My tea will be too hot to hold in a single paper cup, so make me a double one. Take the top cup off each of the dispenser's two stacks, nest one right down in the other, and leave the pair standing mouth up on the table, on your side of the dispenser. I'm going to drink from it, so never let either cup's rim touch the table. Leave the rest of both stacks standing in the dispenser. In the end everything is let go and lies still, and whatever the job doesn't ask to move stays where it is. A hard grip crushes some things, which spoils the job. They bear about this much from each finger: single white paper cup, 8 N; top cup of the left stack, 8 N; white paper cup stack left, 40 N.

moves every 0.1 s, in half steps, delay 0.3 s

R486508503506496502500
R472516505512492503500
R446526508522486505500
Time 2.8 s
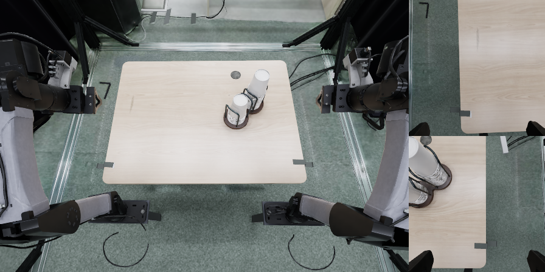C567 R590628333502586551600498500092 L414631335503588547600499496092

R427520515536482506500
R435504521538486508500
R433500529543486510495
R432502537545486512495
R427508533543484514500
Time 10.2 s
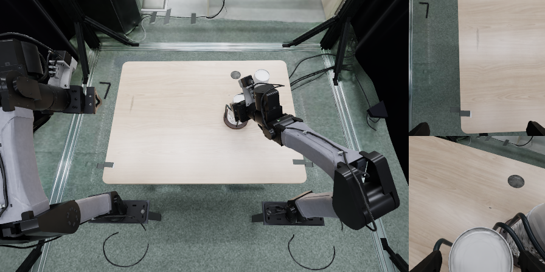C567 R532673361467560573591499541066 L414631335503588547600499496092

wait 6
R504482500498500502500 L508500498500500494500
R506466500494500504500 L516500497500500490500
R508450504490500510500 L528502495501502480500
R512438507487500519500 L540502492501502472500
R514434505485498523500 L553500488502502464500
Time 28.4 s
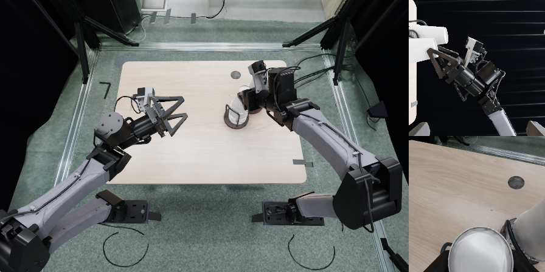C567 R536663364461563567591514540057 L486633331587498549500400496092

R502488496
R502488496
R500488496
R500488496
R500490498
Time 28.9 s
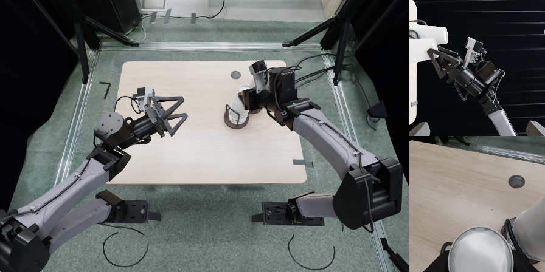C567 R537663364460564566591515540057 L486633331587498549500400496092

R500496498
hold
hold
hold
R500496500496500502500
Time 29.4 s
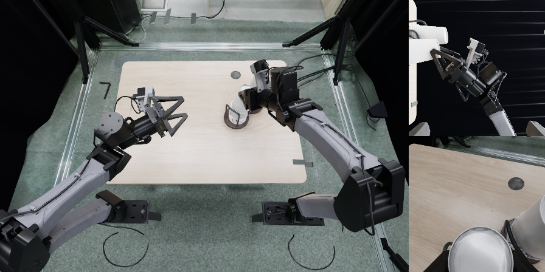C567 R537661363460562567590515540057 L486633331587498549500400496092

R502488502494500504500
R502482502494500504500
R500478504496500504500
R496484500494498504500
R496488498492500506500
R496484500494500504500
R494482500494500504500
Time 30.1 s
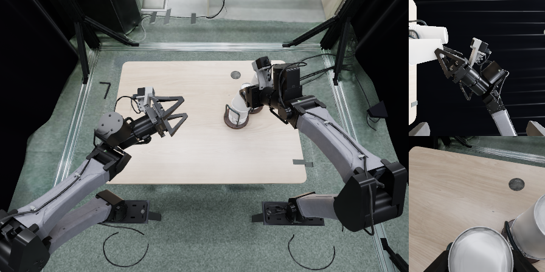C567 R537658363459563566590518539057 L486633331587498549500400496092

R496466498
R498454496
R501432480498500502500
R502414462500502504500
R494426454497506518500
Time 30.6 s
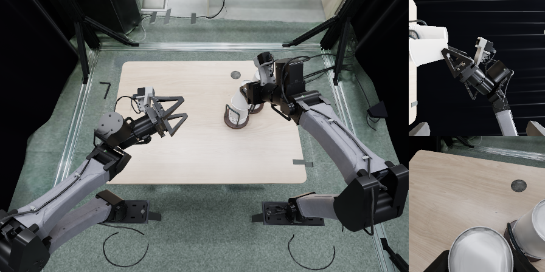C567 R537653363457563565590521539057 L486633331587498549500400496092

R482444455493510532500
R470476463488512543500
R461498470484514547500
R455510476484514551500
R453502482488514553500
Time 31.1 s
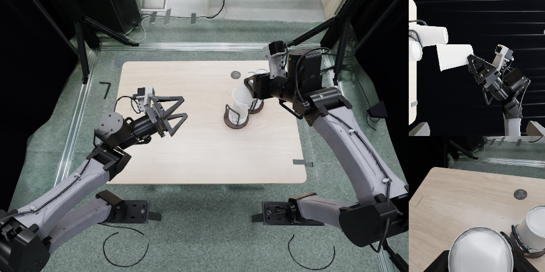C567 R537637358454557568589530535057 L486633331587498549500400496092

R453490488492516554500
R454482492497516556500
R454480492499516558500
R454480494499516558500
R456478494499518558500
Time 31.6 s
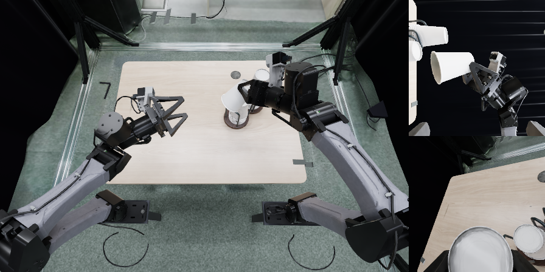C567 R530638351444548568577560521057 L486633331587498549500400496092

R458474496499520558500
R464474496499522556500
R468472497499524556500
R470472499501526558500
R472472499501526558500
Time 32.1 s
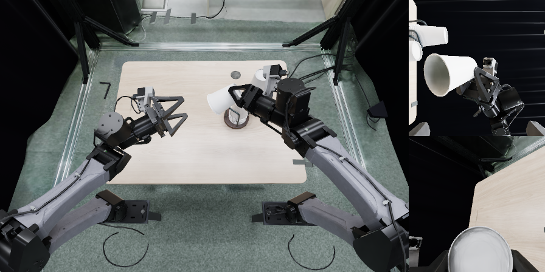C567 R521638346436534569555583510057 L486633331587498549500400496092

R484476505502522544500
R490472506504522540500
R492472506504522538500
R488482501502520536500
R494488502503516528500
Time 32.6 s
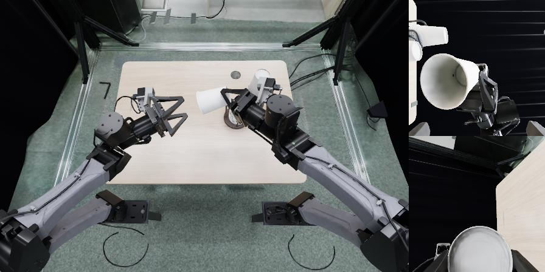C567 R515637344436521574533594502057 L486633331587498549500400496092

R496490504503516526500
R496492504501516526500
R490494500501516528500
R488498501499516528500
R494504504499514520500
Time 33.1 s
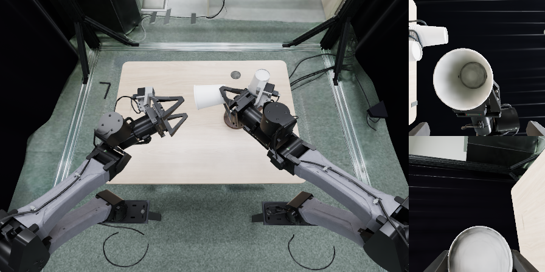C567 R513634342438511578516599499057 L486633331587498549500400496092

R498508508501512512500
R502512510500510506500
R500516508502508504500
R500520508500508502500
R498520506500506500500
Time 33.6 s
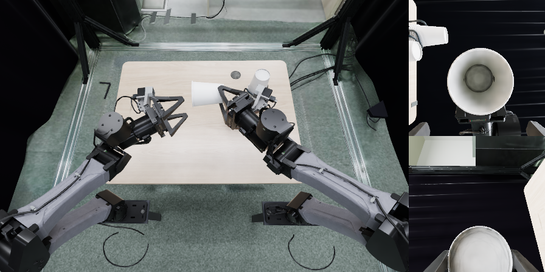C567 R511632341440504580503600498057 L486633331587498549500400496092

R498516506
R500504504
hold
hold
hold
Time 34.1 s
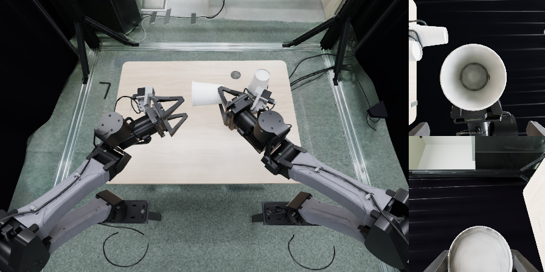C567 R511634342443504582503600497057 L486633331587498549500400496092

R498504498
R498506498
R500504500
hold
hold
hold
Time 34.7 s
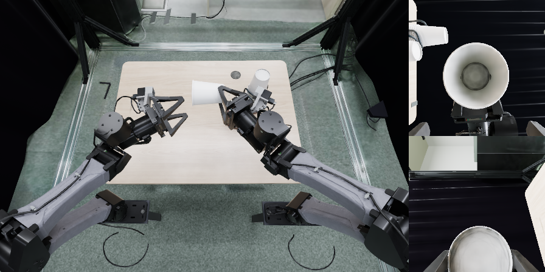C567 R511633342443503582502600498057 L486633331587498549500400496092

L509500514
L515500527496500500500
L524496539496500502500
L524474541500500498500
L522460537504500496500
L513464525506500496500
L511470522504500496500
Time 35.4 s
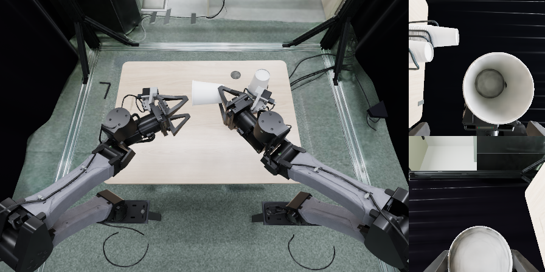C567 R511633342443503582502600498057 L489638335587504549503400502092

L511470520504500496500
L513470521
R496502498 L513472521
R494502494 L513472521
R492502494 L513472521
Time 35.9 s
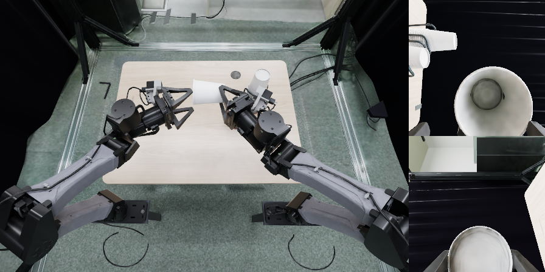C567 R512633343445503583502600498057 L491636340587504549504400503092

R490502492500494500500 L513472521504500496500
R486502491500492500500 L509472516
R485500489500492500500 L507472512504500496500
R492498494 L504478506
R506498504 L504478506
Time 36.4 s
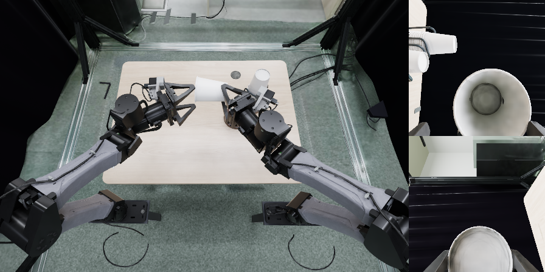C567 R513634344446503584502600498057 L493636343587505549504400503092

R510498508502506500500 L504478506
R510498508502506500500 L504476506
R510498508502506500500 L504480504
R510498508502506500500 L502486502
R508498506 L500494502
